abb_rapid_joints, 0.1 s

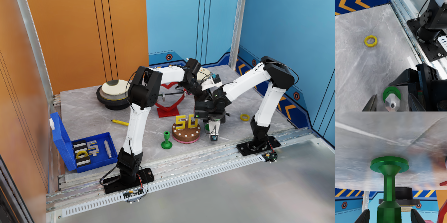R joints 68 81 41 -47 45 -93, 190 -151 67, 66 -24 -71, 34 94 0, 50. L joints -55 111 92 -36 39 43, 195 -150 159, -26 -71 -65, -94 34 0, 39. Camera -760 404 920, 75 -26 -60, -33 -94 0
T_ROB_R: MoveAbsJ [68.3,80.5,41.4,-47.4,44.7,-92.8], vmax, fine, tool0;
T_ROB_R: g_MoveTo 50.1;
T_ROB_L: MoveAbsJ [-54.9,111.5,91.8,-36.3,39.0,43.0], vmax, fine, tool0;
T_ROB_L: g_MoveTo 39.1;

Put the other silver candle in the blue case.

T_ROB_R: MoveAbsJ [68.2,80.5,41.4,-47.3,44.7,-92.9], vmax, fine, tool0;
T_ROB_R: g_MoveTo 50.2;
T_ROB_L: MoveAbsJ [-54.9,111.5,91.8,-36.2,39.0,43.0], vmax, fine, tool0;
